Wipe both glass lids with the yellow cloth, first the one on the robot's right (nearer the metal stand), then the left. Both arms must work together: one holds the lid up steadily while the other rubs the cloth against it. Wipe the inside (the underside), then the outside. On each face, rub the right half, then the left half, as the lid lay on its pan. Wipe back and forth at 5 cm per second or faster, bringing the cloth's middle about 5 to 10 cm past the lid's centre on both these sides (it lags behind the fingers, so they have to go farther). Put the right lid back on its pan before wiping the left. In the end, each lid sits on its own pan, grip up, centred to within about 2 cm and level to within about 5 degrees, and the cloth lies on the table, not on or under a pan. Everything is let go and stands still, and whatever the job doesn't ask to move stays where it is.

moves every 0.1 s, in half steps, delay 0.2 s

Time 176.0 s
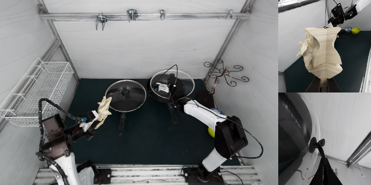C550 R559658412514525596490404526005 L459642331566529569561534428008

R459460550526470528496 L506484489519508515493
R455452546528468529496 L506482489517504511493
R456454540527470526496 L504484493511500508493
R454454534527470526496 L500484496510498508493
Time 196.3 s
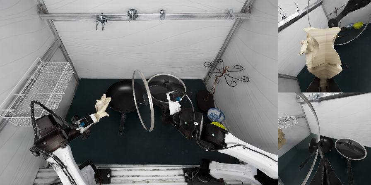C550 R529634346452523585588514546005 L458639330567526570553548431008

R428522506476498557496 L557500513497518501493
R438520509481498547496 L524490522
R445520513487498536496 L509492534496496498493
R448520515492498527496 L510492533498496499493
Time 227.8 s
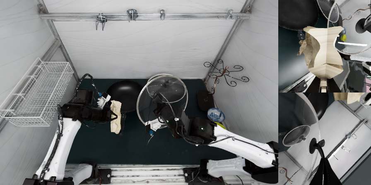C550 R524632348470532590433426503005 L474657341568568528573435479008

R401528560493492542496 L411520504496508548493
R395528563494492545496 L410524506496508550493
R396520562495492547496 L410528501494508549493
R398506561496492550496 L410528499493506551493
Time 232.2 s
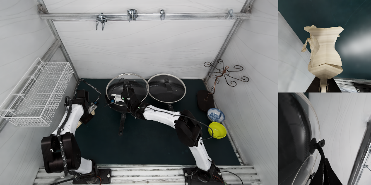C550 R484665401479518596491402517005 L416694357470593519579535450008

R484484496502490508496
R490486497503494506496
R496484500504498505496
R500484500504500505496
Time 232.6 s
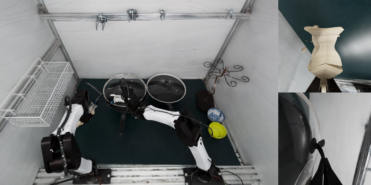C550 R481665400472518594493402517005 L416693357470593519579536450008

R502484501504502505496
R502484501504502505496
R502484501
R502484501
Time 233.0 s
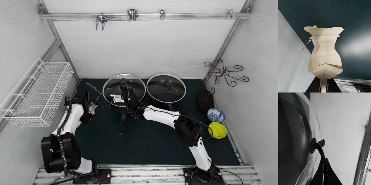C550 R480665400471518594493402517005 L416693357470593519579536450008

R502484501504502505496
R502484501
R502484501
R502484501
R506504501 L515522490493500492493
R509526500502502501496 L530544478489500483493
R509544500 L542566468484500475493
R504550500 L546578461480498471493
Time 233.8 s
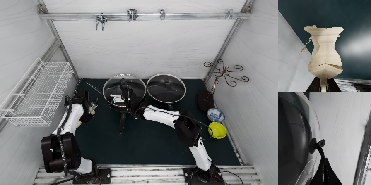C550 R481666400472518594494402517005 L417694357471594519579535450008

R500532504 L537560470485498478493
R496526507506500506496 L532554479488498480493
R496524507505500507496 L527550480489498483493
R496530507504500505496 L526554478487498482493
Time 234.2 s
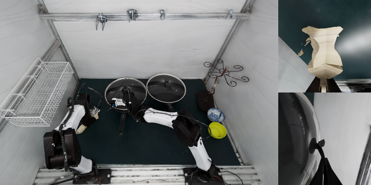C550 R482673399472520594492402518005 L421703353482598511582522448008

R496530507 L520544479490498485493
R496532507 L519538483492498486493
R497530505 L515534485492498489493
R498526504498500499496 L513536484492498489493
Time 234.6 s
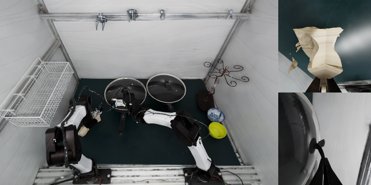C550 R482675400472517594494402517005 L424708352488599507583514447008

R498524504 L511536483491498491493
R497524505 L511534483493498492493
R498528504499498497496 L509534484493498492493
R498530504 L510534482494498490493
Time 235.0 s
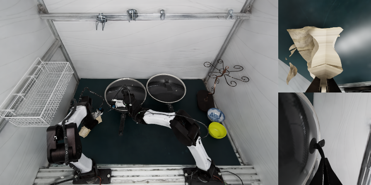C550 R482676399472518594494402517005 L425711352491599505584511446008

R498530504 L509528484494498490493
R497526505 L509524484495498493493
R494520506 L510520482495498493493
R494518506 L510520482494498494493
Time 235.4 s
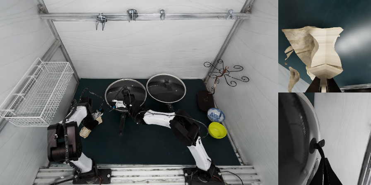C550 R482677399472518594493402517005 L425713352492600505584509447008

R494518506 L510520482494500494493
R495516504 L510518482494500494493
R496510503 L509516484494500494493
R498508504 L509512487494500494493
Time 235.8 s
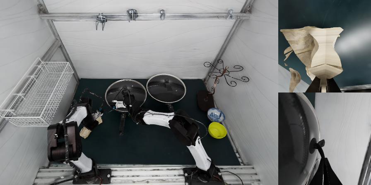C550 R482678400472518594493402517005 L425714352492600505584509447008

L508510489494500494493
L506508489496500495493
L505506491
L504504493
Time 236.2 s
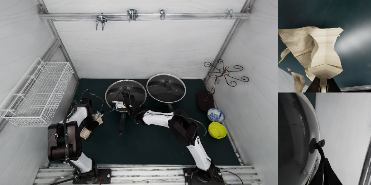C550 R482680400471518594492402517005 L426715351493600504584508447008

L501502494
L498502495
L498500495
L496500495
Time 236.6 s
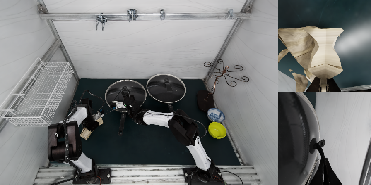C550 R482680400471519594492402517005 L427715351495600504584506447008

L496500495
L496500495
L496500495
L496500495
L496500495
L495500497
R500498500500502500540 L495500497499498502540
R500498500500502500540 L496500498499498502540
R501508498496500498538 L496498500499500502540
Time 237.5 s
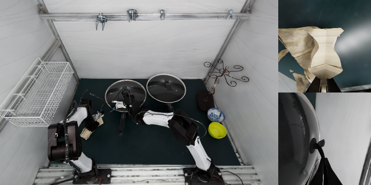C550 R482679400471518594494402516012 L427716350496600504584505447014

R501532494489498487513 L497488514507502504529
R501538494487498486507 L497486521510502503522
R501544494486498483500 L497486521510500503508
R502544492486498483500 L499486522510500503500
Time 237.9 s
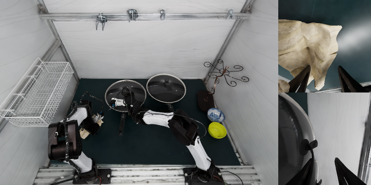C550 R482674401471510595501401511056 L427717347496600499585503447074

R502544492486498483500 L498486520510500503500
R503542495486498483500 L499488518508500502500
R508536473486498483500 L500462513506500501500
R514528453488498484500 L501434510
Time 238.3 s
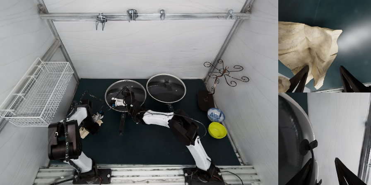C550 R482674401471511595500401512056 L426716349495600501585505447075

R520518438491498488500 L504414502
R520514429492498489500 L505410487
R517516423492500489500 L507416474490500497500
R518518425492500489500 L508422468486500497500
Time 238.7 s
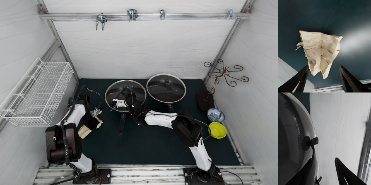C550 R485672396471514595498401514057 L425704354494599509585510448075

R520508429494502490500 L509422466486500497500
R525500434496502491500 L511424467486500497500
R525496441496504491500 L510430469486500497500
R521496452497502494500 L510448469488500498500
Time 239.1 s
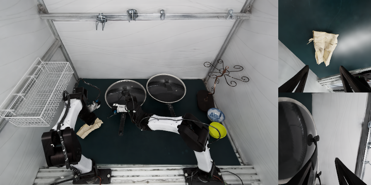C550 R487671386470516594496401515057 L425690354494599508585510448075

R519496460496502491500 L509476471486500497500
R522512469493502487500 L509498471486500497500
R520526472492504482500 L508504477488500498500
R519532474492502482500 L506504485492500498500
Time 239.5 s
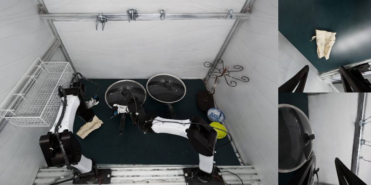C550 R489661381470511595501401512057 L426683352494600506585509448075

R515534476492502482500 L506504489494500499500
R515536476492500482500 L506504489494500499500
R512534477492502482500 L505504491
R512534477491500484500 L503504495
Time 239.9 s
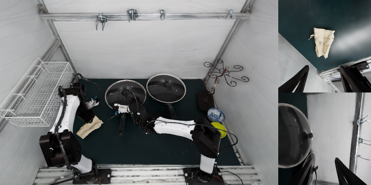C550 R490659379471512595501401512057 L426683351494600505585507447075

R511532476491500484500 L502504496
R509536480491500484500
R507540483491500484500
R506546485492500482500
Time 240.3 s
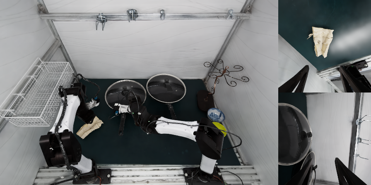C550 R491656378471512595501401513057 L426683350495600503585506447075

R505546487493500483500
R505544487492500485500
R503544486492500485500
R504540489494500485500
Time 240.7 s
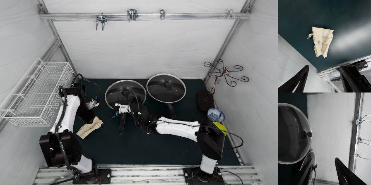C550 R492657377471513595500401514057 L426683350495600503585506447075

R504528493497502489500
R504516497498502495500
R502506501
hold
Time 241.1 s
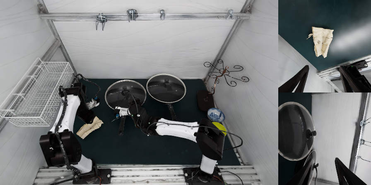C550 R492661376472517594495401516057 L426683350495600503585506447075

hold
hold
hold
hold
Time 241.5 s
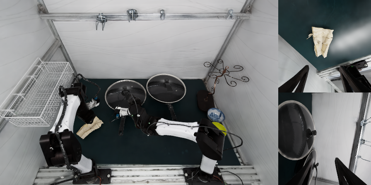C550 R492661376472517595494401516057 L426683350495600503585506447075

hold
hold
hold
hold
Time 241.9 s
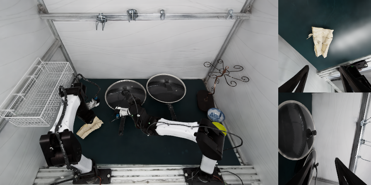C550 R492661376472517595494401516057 L426683350495600503585506447075

hold
hold
hold
hold
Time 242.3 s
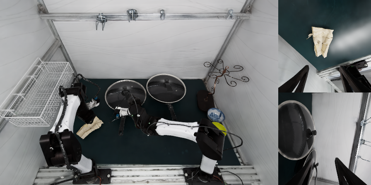C550 R492661376472517595494401516057 L426683350495600503585506447075

hold
hold
hold
hold
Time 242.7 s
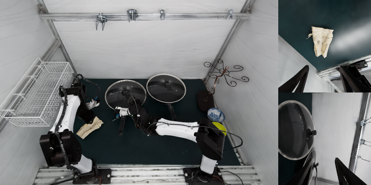C550 R492661376472517595494401516057 L426683350495600503585506447075

done
